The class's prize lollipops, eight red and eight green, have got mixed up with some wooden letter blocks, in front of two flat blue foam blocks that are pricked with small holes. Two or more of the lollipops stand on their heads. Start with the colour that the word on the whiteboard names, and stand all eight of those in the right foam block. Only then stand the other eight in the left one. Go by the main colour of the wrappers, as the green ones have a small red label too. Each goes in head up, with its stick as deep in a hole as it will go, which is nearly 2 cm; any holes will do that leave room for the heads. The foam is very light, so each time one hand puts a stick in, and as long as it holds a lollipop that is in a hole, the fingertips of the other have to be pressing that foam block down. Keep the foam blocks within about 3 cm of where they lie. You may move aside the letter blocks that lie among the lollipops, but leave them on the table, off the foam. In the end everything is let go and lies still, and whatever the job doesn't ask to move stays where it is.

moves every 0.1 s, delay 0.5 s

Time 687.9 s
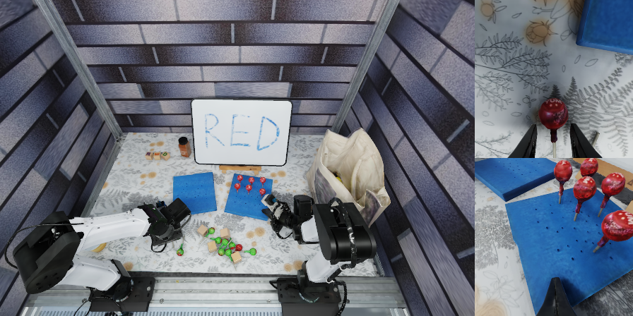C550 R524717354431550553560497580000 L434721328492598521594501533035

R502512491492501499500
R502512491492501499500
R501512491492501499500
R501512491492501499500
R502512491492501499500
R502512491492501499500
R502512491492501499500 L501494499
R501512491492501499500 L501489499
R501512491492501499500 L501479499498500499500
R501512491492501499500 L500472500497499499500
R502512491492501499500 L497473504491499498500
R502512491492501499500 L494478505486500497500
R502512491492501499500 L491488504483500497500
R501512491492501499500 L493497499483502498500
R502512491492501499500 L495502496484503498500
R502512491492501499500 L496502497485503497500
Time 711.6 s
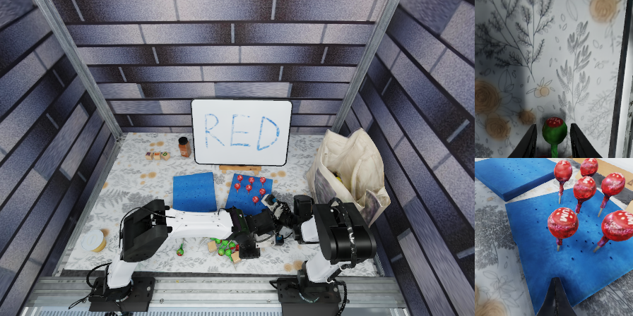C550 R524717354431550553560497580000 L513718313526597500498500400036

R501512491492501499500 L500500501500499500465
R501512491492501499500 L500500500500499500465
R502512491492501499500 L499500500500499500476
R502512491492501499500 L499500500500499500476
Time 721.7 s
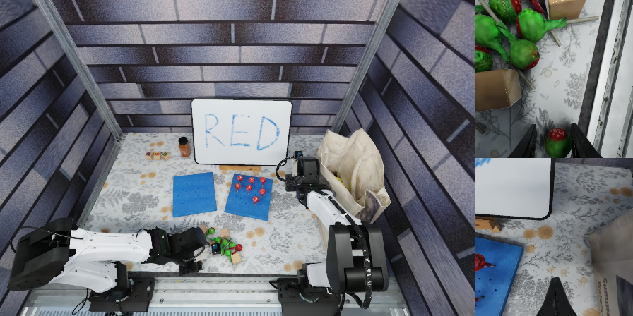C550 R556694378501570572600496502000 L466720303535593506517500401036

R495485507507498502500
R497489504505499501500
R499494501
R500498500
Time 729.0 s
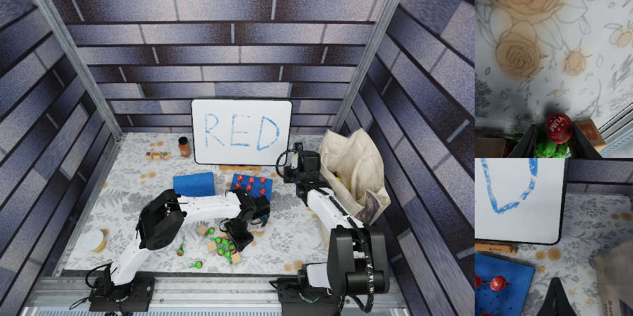C550 R552684384495559581600501506000 L498720317495597475550481415036

L507498499498501495500
L505498499499501496500
L503498499499501497465
L502498499500501498465
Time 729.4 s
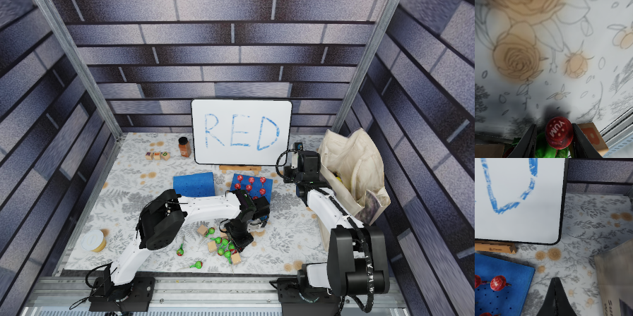C550 R552684384495559581600501506000 L498721317496597475550481415036

L501497500500501499477
L501497501500500499477
L501497501501500499477
L501497501
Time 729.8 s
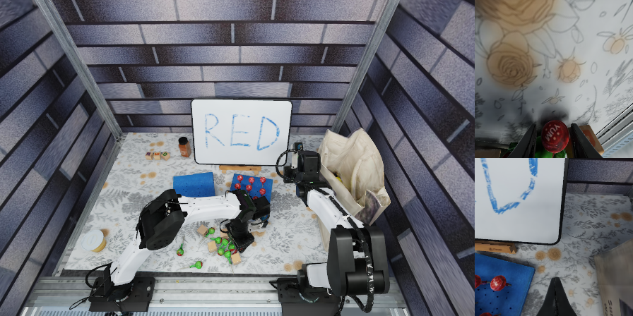C550 R552684384495559581600501506000 L499721317498597474549478415030

L500497501
L500497501
L500497501
L501498501
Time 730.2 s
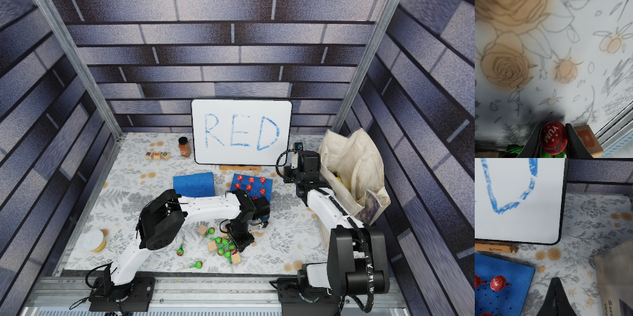C550 R552684384495559581600501506000 L499721316499596473548477415025

L500498501
L500498501
L500498501
hold
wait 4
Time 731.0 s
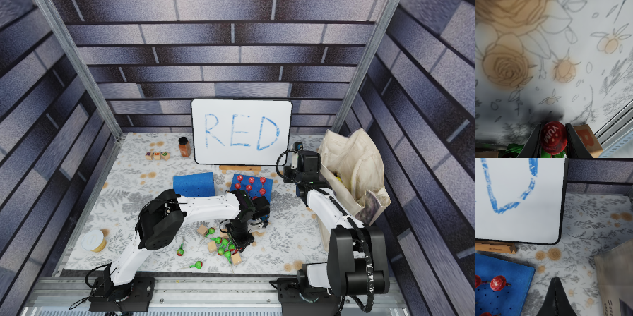C550 R552684384495559581600501506000 L500721316500596474548477415025

hold
L500497500502500498490
L499495499504500495490
L499491499510500489490
L500487500514500484490
L506486501517500481490
L513486503518500479490
L523486511514499483490
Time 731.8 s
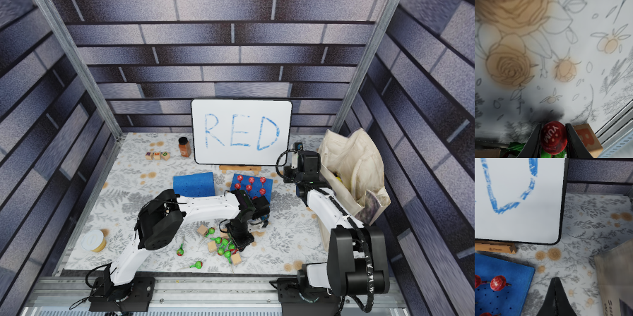C550 R552684384495559581600501506000 L499721316500597475547478415025

L528486518510499488490
L526478520506498492490
L519470518503499496490
L496473514500498501490
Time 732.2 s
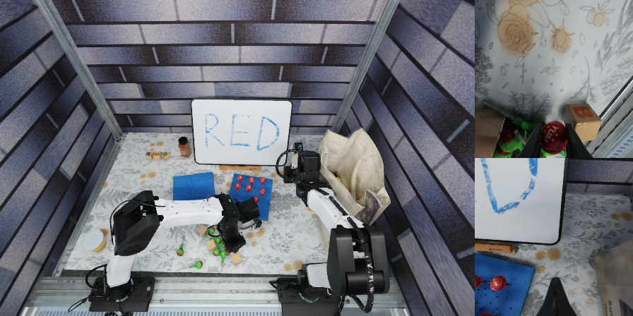C550 R552684384495559581600501506000 L495716315511598486544482412025

L475480512498497506490
L462487509497497509490
L458489508497498510490
L455493507496498510490
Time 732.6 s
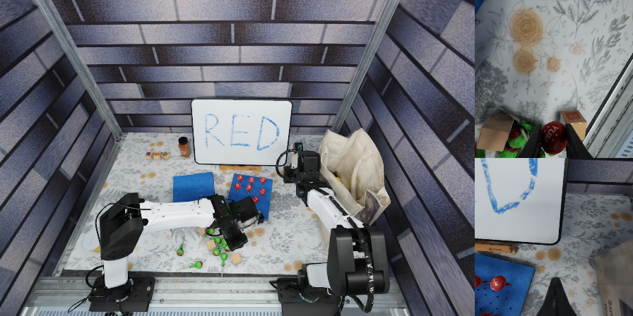C550 R552684384495559581600501506000 L501708317524597495542485411025

L452498508496498511490
L462502505496499509490
L462504504496500509490
L461505504496500509490
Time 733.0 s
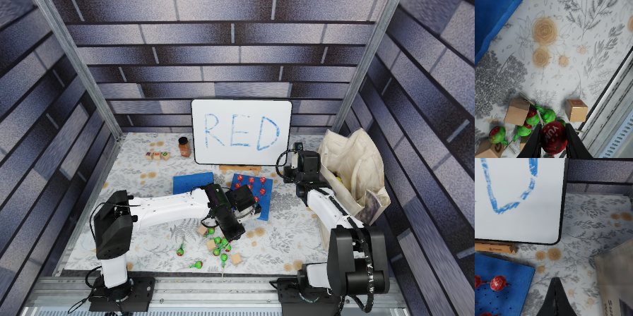C550 R552684384495559581600501506000 L495701321521598495546485413025

L453505506496499510490
L464504505497499508490
L464505505497500508490
L462508505496500508490
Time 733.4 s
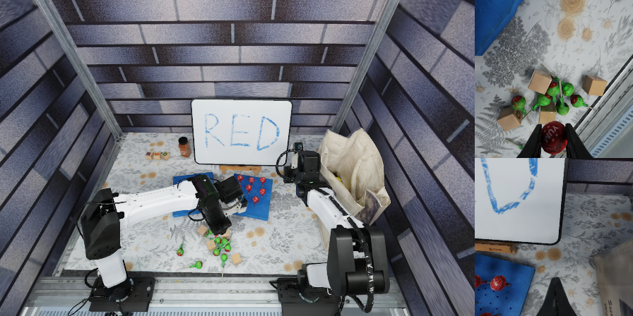C550 R552684384495559581600501506000 L483698324513599493551487415025

L454511506495499509490
L464509504496499508490
L466510503496500508490
L464512504496501508490
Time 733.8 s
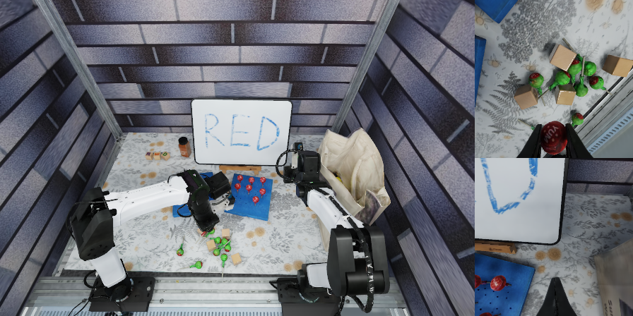C550 R552684384495559581600501506000 L472698327506599491554489417025

L455516505495499509490
L464512504496500508490
L466514503497501507490
L466516504497501507490
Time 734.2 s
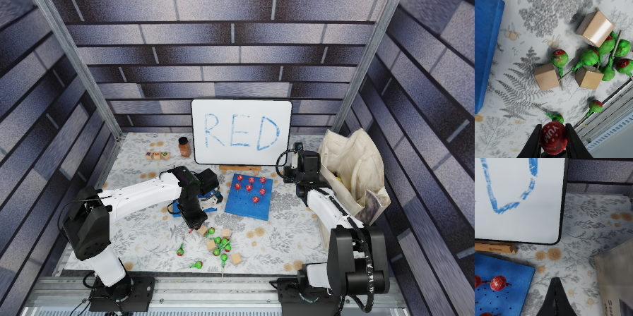C550 R552684384495559581600501506000 L460700329500599488558490419025

L462520504496500508490
L471516506497500506490
L481519505498501505490
L487523503498502504490
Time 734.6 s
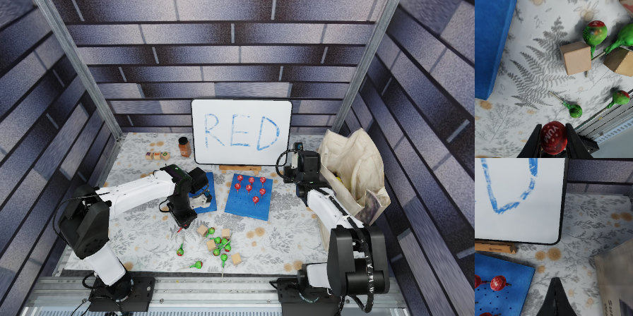C550 R552684384495559581600501506000 L449704332493599485561492421025

L488527501497501503490
L489525501497501503490
L493524501497501503490
L496521501498501502490
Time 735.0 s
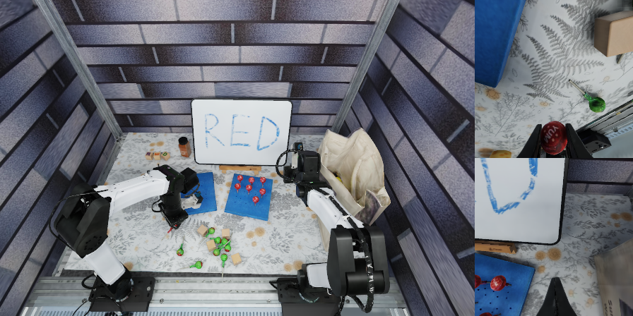C550 R552684384495559581600501506000 L439707333488598482563494423025

L497521500497501502490
L497520499497501502490
L497519499497501502490
L496518498497501502490
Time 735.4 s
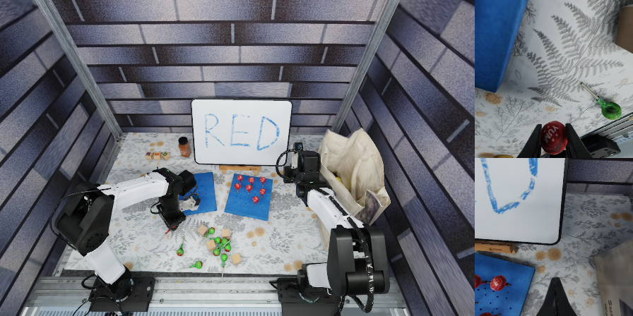C550 R552684384495559581600501506000 L436712333486597482563495422025

L496518498497500502490
L496516498496500503490
L496513497496500503490
L495511497496500503490
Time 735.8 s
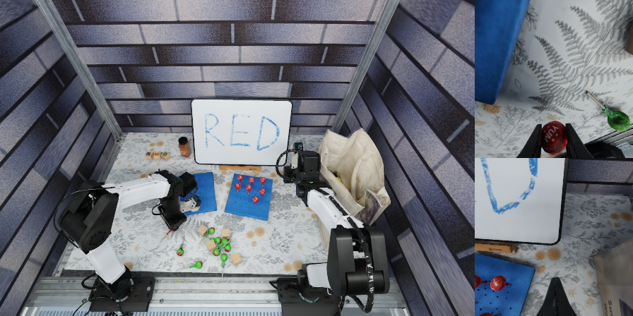C550 R552684384495559581600501506000 L437715334486598483563495422025

L496509497497500502490
L496509497497500502514
L496509497497500502512
L495508497497500502510
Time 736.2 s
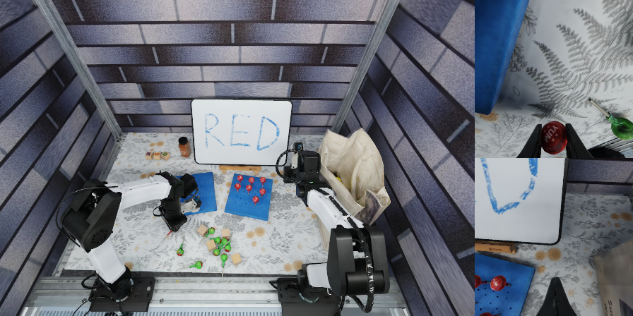C550 R552684384495559581600501506000 L437718334486598483562495422025

L496506497
L498503499
hold
hold
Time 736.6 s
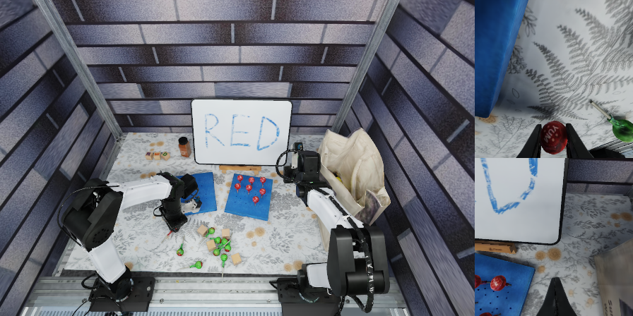C550 R552684384495559581600501506000 L437718334486597482562495422031

hold
hold
hold
R493506491500494500500 L501494501
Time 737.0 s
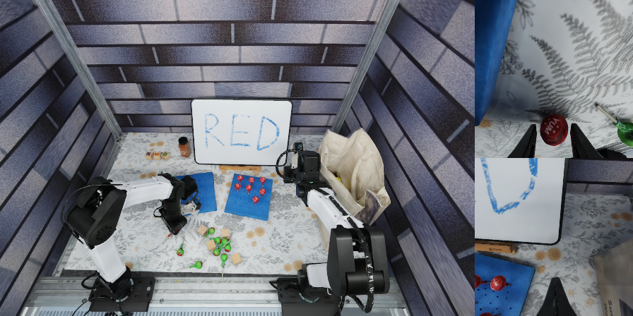C550 R552684384495559581600501506000 L435720333484597480563494422036

R486512483500488500500 L501488501
R478517473500480500500 L502478503501499499500
R472516471502475501500 L503469505503498498500
R477508481503479501500 L503471505503498498500
R476508481504478501500 L502472503507494496500
R474509479504476501500 L502476500509491494500
R478508481503480501500 L501481499508491494500
R476509478503478501500 L501486498510489493500
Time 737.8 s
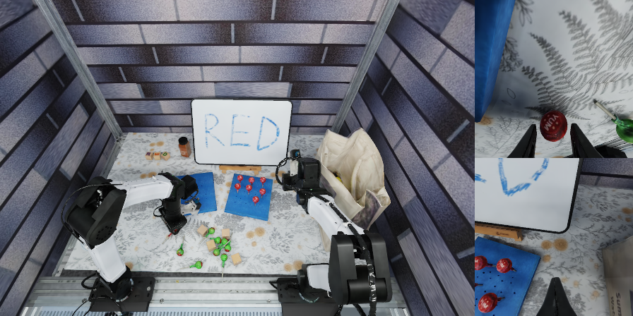C550 R549689378487560579599501516000 L435719333484596480562494422036

R474509476503476502500 L502492499511487492500
R478508479503480501500 L503494500510488493500
R476510476502478502500 L505493503509490493500
R474511474503476502500 L507493506509491493500
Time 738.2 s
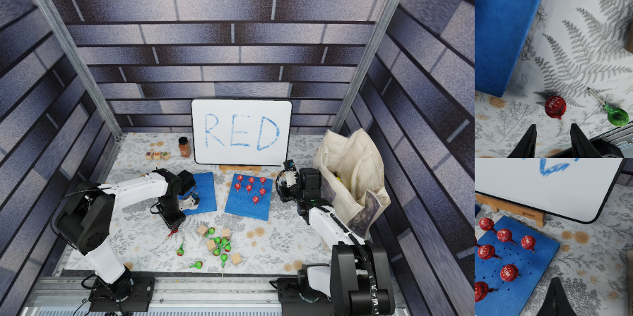C550 R542694370470560575594502535000 L436712334487598485565497424036

R478509478502480502500 L506494504506493494500
R476511474502478502500 L506494504505494495500
R473511472503476502500 L506494505504496495500
R477510476502480502500 L505494504503497496500
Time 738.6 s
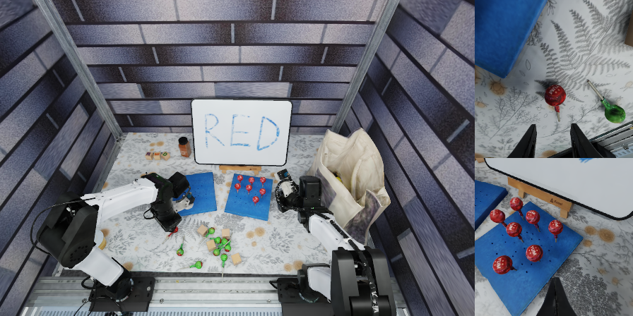C550 R536698364456559568585503552000 L434711333492599491571500429036

R481519483501484502500 L505494503503497496500
R484526490501488502500 L505494502503497496500
R487525492500491502500 L504495502503498497500
R489523495501493502500 L503497501
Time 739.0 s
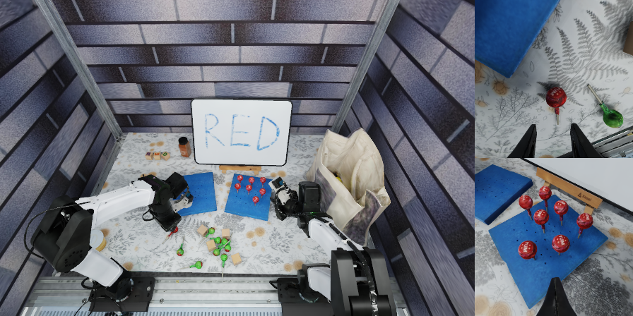C550 R531702357444558560574502567000 L434711333494600495574501432036

R490515501504495502500
R491516502504496502500
R492511500503496502500
R494507501503497502500
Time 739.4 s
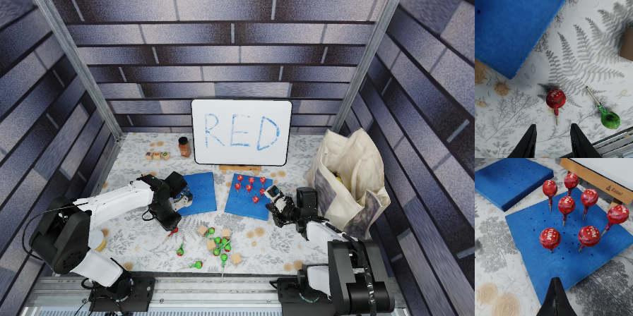C550 R527709353437558552566503575000 L435710334497600497575500434036

R495505501503497502500
R496507498501497502500
R497509495499497502500
R498510493498497501500
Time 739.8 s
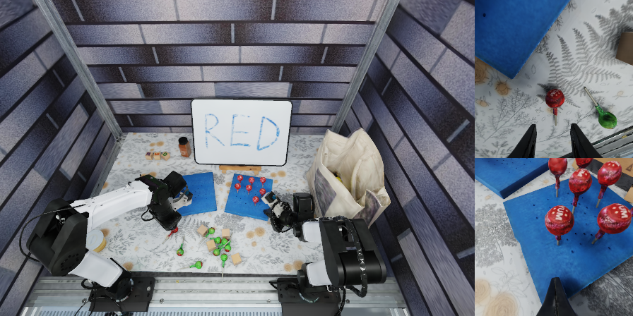C550 R525716352436558550564503577000 L435709334498600497576500435036

R499513491497498501500
R500515489496498501500
R502518488495498501500
R503518487494498500500
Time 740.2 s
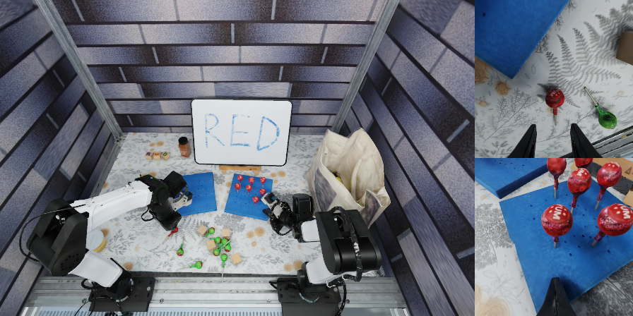C550 R525717354435555553563500577000 L435709334498600497576500435036

R503518487493499499500
R503518487492500498500
R503518487491500499500
R503519487491501499500
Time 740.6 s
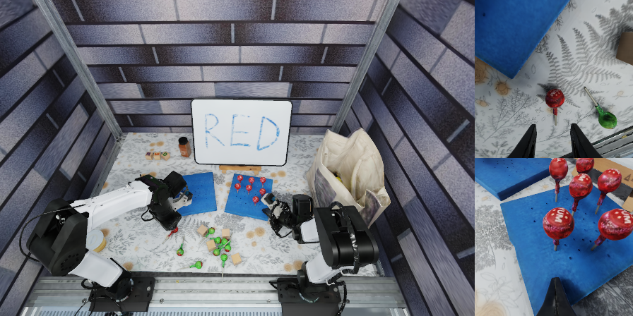C550 R524717354434552554562498578000 L435709334498600497576500435036

R503519487491501499500
R503518488491501498500
R502517488491501498500
R502517488490501498500
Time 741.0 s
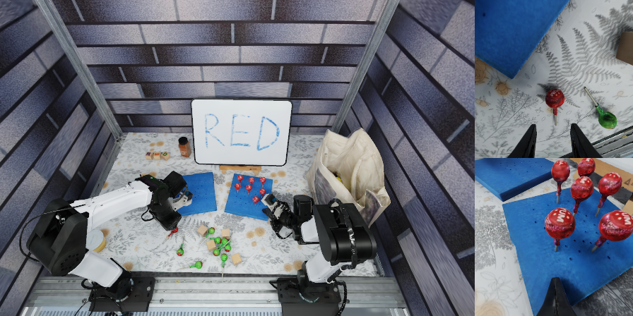C550 R524717354433551554561497579000 L435709334498600497576500435036

R502517488490501498500
R502516488490501498500
R502516488491501498500
R502516488491501498500
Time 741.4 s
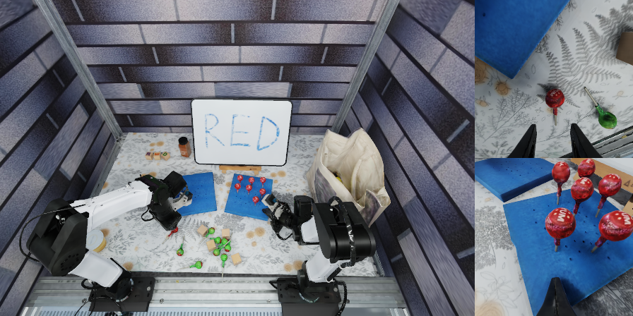C550 R524717354432549554560496580000 L435709334498600497576500435036

R502516488491501498500
R503516489491501498500
R503516488490501498500
R502516488490501499500
R502516488490501499500 L503509502500498500500
R502516488490501499500 L505517504499497500500
R502516488490501499500 L505518504499497500500
R502516488490501499500 L504518503
R502516488490501499500 L503515502
R502516488490501499500 L503514502
R502516488490501499500 L503514501
R502516488490501499500 L503512502
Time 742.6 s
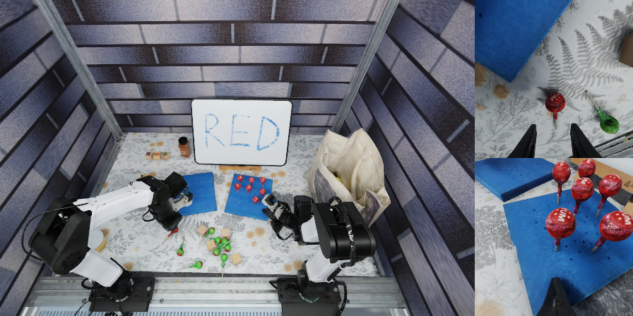C550 R524717354432549554560496580000 L436712334498600497576500435036

R502516488490501499500 L503511502
R502516488490501499500 L502511501
R502516488490501499500 L502511500
R502516488490501499500 L501509500
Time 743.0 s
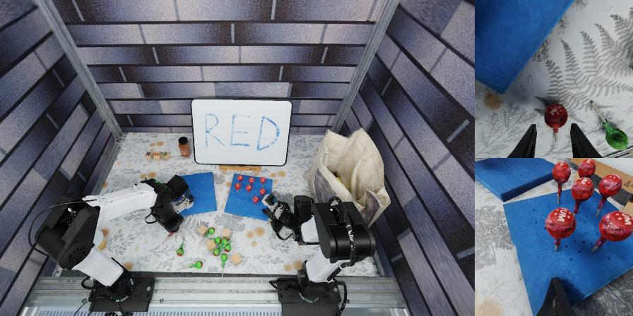C550 R524717354432549554560496580000 L436716334498600497577500436036

R502516488490501499500 L502506500
R502516488490501499500 L502503500
R502516488490501499500 L501503500
R502516488490501499500 L501503499
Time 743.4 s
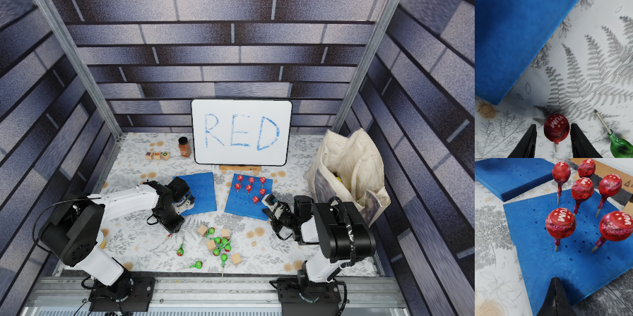C550 R524717354432549554560496580000 L436719335498600497577500436036

R502516488490501499500 L501503499
R502516488490501499500 L501502498
R502516488490501499500 L501501499499499500465
R502516488490501499500 L501500499500500500465
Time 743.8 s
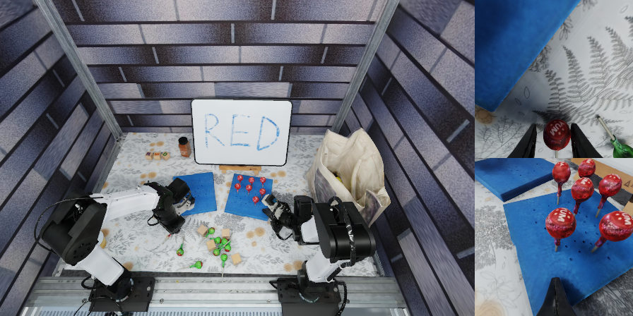C550 R524717354432549554560496580000 L436721335498600498577500436036

R502516488490501499500 L501500499500500500476
R502516488490501499500 L500500499500500500476
R502516488490501499500 L500500500500500500476
R502516488490501499500
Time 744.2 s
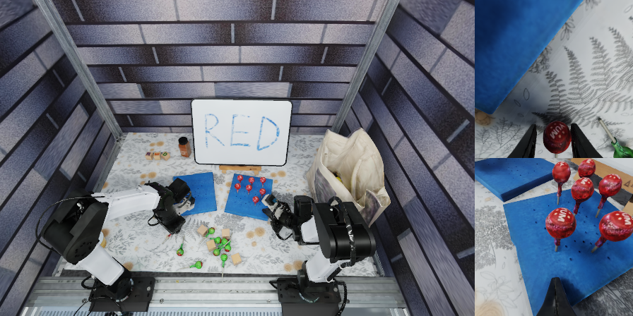C550 R524717354432549554560496580000 L436721335498600497578500437031

R502516488490501499500
R502516488490501499500
R502516488490501499500
R502516488490501499500
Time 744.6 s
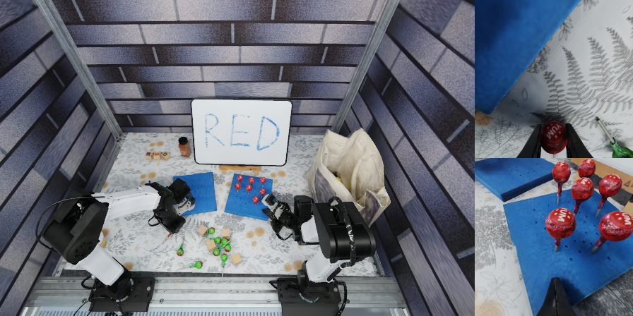C550 R524717354432549554560496580000 L436721335498600497578500437025

R502516488490501499500
R502516488490501499500
R502516488490501499500
R502516488490501499500
R502516488490501499500
R502516488490501499500
R502516488490501499500
R502516488490501499500
R502516488490501499500 L500494500
R502516488490501499500 L500489500
R502516488490501499500 L501474501502500498490
R502516488490501499500 L502459501503500497490
R502516488490501499500 L506448502509501492490
R502516488490501499500 L509446501513503488490
R502516488490501499500 L510452497516503485490
R502516488490501499500 L512459495516504484490
R502516488490501499500 L514466495517505483490
R502516488490501499500 L517469499518505482490
R502516488490501499500 L521469504519505481490
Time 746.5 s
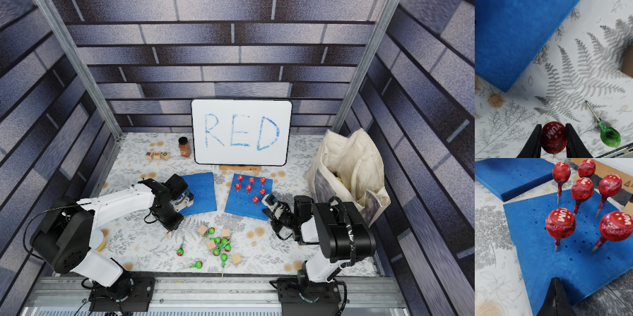C550 R524717354432549554560496580000 L437712335502600502578499437025

R502516488490501499500 L525467507521505480490
R502516488490501499500 L528467510522505479490
R502516488490501499500 L529466511522505479490
R502516488490501499500 L531466514523504478490
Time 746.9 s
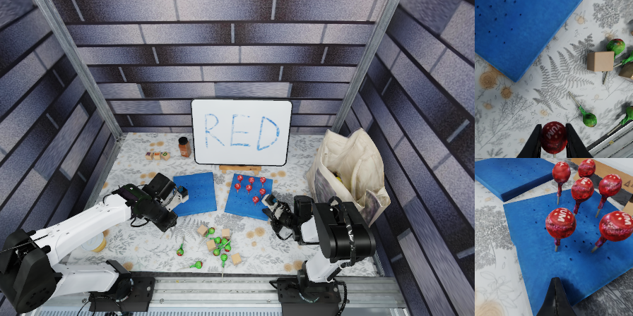C550 R524717354432549554560496580000 L439699333518597517576498435025

R502516488490501499500 L534465517523503477490
R502516488490501499500 L537465519524503477490
R502516488490501499500 L540463521525503476490
R502516488490501499500 L545462525526503475490
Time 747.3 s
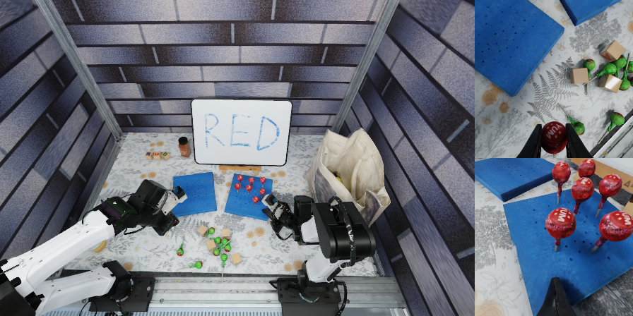C550 R524717354432549554560496580000 L444692332535588532572497431025

R502516488490501499500 L547461528527502474490
R502516488490501499500 L549461532526501474490
R502516488490501499500 L550462534526500475490
R502516488490501499500 L544461531524500477490
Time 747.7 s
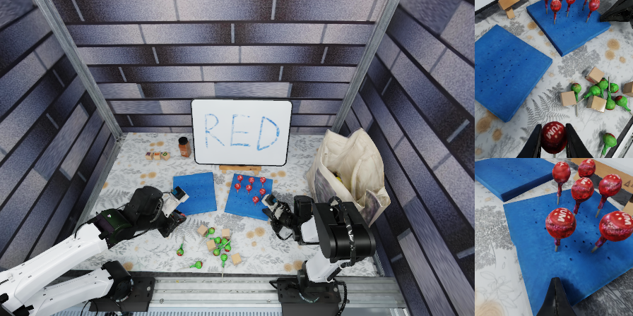C550 R524717354432549554560496580000 L452688333551574544568496427025

R502516488490501499500 L543460531523500477490
R502516488490501499500 L544459532522499477490
R502516488490501499500 L547463532521500478490
R502516488490501499500 L534463524518499481490
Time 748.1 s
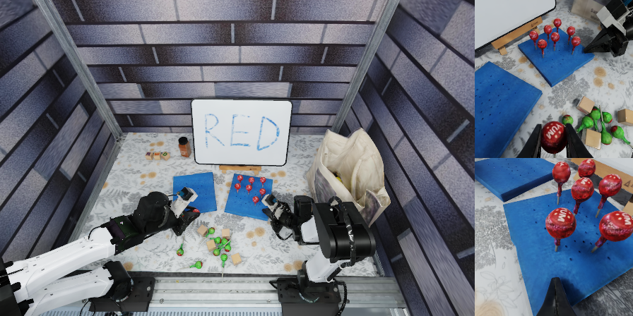C550 R524717354432549554560496580000 L464688337564557551563497423025

R502516488490501499500 L534459525518499481490
R502516488490501499500 L538455528518499481490
R502516488490501499500 L546463531517499482490
R502516488490501499500 L535466525515499485490
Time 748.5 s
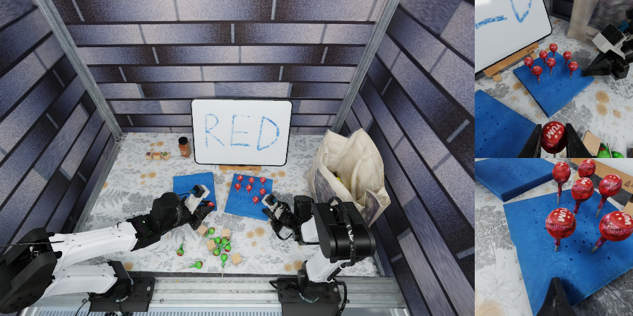C550 R524717354432549554560496580000 L476689344571543555562499421025

R502516488490501499500 L533469523514499485490
R502516488490501499500 L533471524513499485490
R502516488490501499500 L533475524512499487490
R502516488490501499500 L525484518510499489490
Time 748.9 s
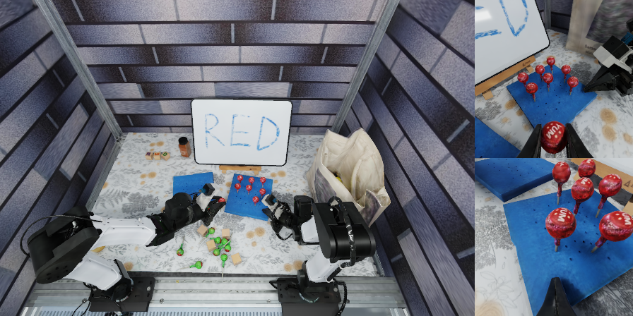C550 R524717354432549554560496580000 L486691350574534558561501421025

R502516488490501499500 L517486513510499490490
R502516488490501499500 L512483510509499490490
R502516488490501499500 L510484508509499491490
R502516488490501499500 L509481507509499491490
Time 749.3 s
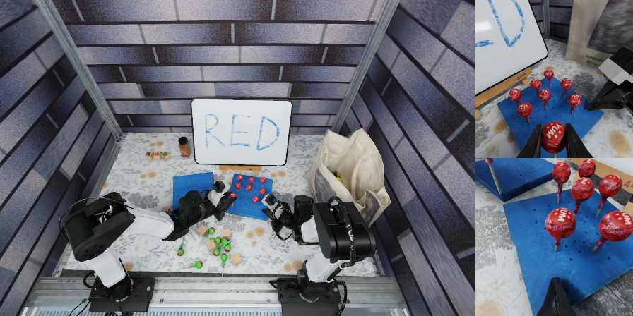C550 R524717354432549554560496580000 L496693356576527559561501420025

R502516488490501499500 L509482507508499491490
R502516488490501499500 L508483506508499492490
R502516488490501499500 L508483506508499492490
R502516488490501499500 L508483506508499492490
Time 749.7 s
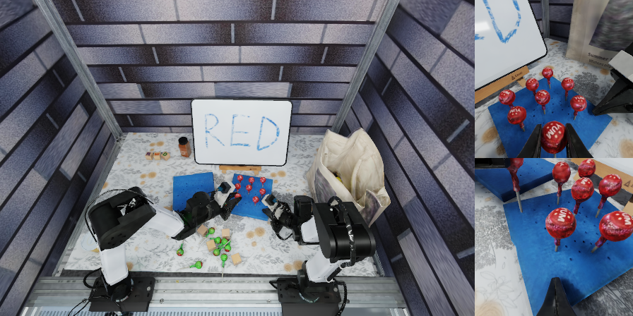C550 R524717354432549554560496580000 L499699359577525559561501420025

R502516488490501499500 L508484506507499492490
R502516488490501499500 L507483505507499493490
R502516488490501499500 L506485505506499494490
R502516488490501499500 L506486504505499495490
